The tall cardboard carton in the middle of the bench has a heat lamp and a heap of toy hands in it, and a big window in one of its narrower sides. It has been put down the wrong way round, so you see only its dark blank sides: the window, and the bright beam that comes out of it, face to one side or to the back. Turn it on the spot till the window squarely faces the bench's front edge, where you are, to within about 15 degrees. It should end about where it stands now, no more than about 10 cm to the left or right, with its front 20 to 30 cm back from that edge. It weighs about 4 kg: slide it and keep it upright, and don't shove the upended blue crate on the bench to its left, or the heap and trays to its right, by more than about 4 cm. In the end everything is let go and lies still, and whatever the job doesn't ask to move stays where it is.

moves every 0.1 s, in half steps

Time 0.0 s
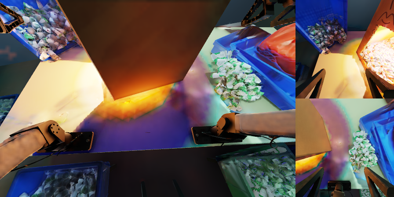C563 R579540336495589544600504504092 L404536327495555584600501505092

R497506498503494500460 L505506516501506498460
R492510494508490499460 L509512534504512495460
R484516491514482498460 L517522558505522494460
R478514483520476500460 L526530572506532489460
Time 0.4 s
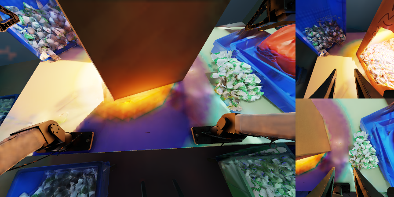C563 R578543336494588547600503508033 L403538334500553585600499501031

R478508483518476499460 L530526560504530491460
R475510483517474500477 L535526559506534489479
R474514488520472500500 L539520565508536489500
R475516486519472502500 L541520566508538489500
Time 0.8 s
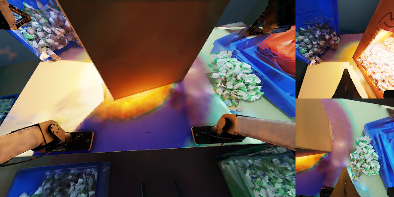C563 R575546334489583554598501519000 L405543345513550585599494488000

R474516485522472501500 L542530567504540488500
R470516487522470501500 L545528569505542486500
R470516487519470502500 L545520564507540488500
R468518489520470503500 L545514567508540486500
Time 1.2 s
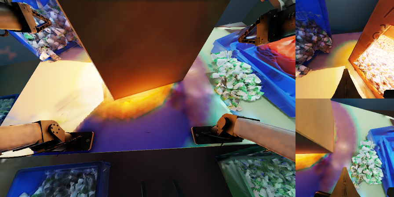C563 R572550333482578560595498531000 L409552356531550581595487472000

R466520489523468502500 L544502571512542487500
R467518487520470503500 L541490569514540488500
R464516488520470503500 L543486570514540488500
R462518491523468502500 L545482574515542486500
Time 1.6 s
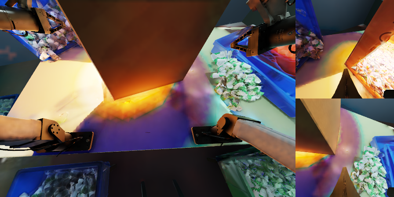C563 R568554332473571565590494543000 L413558367547546575588480457000

R463516492520472503500 L542482567516540489500
R460518493520470503500 L542490567512540487500
R455520493522468504500 L544490571514542485500
R459518491519470504500 L540486563514538488500
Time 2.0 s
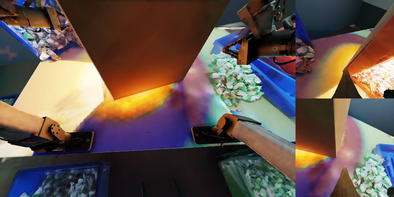C563 R564558331465564569584489553000 L417561379562542567578474443000

R453520492521468506500 L547494558511542486500
R446520495524464505500 L550494560512544484500
R452518491519468504500 L545488554514538488500
R444520491521466506500 L552498547511542486500
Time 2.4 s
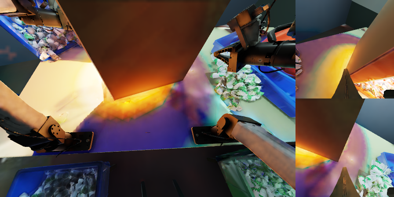C563 R558562332455556570577484562000 L422566388575538554566467432000

R442522494525464507500 L557498548510544483500
R450520490518470506500 L547490541515538486500
R453520489514472505500 L551496529514536485500
R452514494518472506500 L550490520514534485500
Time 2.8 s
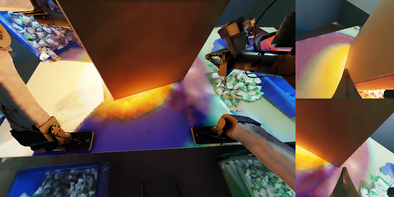C563 R552566333446547570569478569000 L428570393585534540552460424000

R453518492515472506500 L550488523515532486500
R462516491511478506500 L545490517516528489500
R466510492509480504500 L539492512516524489500
R470508493509482504500 L532488507517520490500
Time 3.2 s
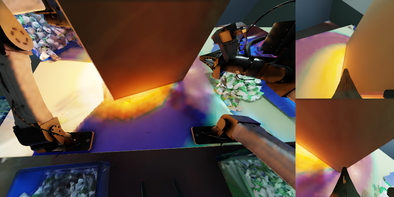C563 R548568333439541568564474572000 L433572395591530530541458419000

R473508492506484505500 L529486505514516491500
R476510492505486504500 L528488503512516491500
R475510493505486504500 L528488503512514491500
R478508493505486504500 L528492506514514491500
